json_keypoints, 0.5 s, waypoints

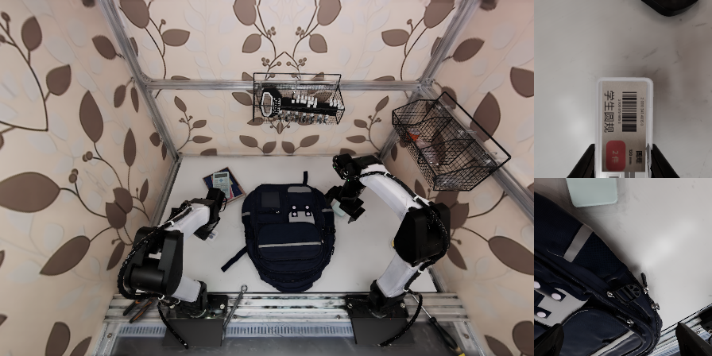R 291 -207 151, -7 6 -100, -75 -67 1, 92. L 262 325 66, 18 37 -91, 89 -46 -1, 39. Camera -140 68 880, 64 0 -77, 0 -100 0
{"right": {"points": [299.5, -214.3, 270.4, 333.3, -169.4, 150.5, 249.7, -244.1, 151.4]}, "left": {"points": [240.5, 280.9, 175.5, 288.7, 311.5, 65.9, 236.2, 338.8, 66.4]}}

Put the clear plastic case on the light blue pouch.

{"right": {"points": [299.8, -214.4, 270.5, 334.1, -169.2, 150.6, 249.5, -244.5, 151.5]}, "left": {"points": [236.7, 280.5, 181.6, 278.5, 315.3, 72.3, 238.6, 335.5, 72.6]}}
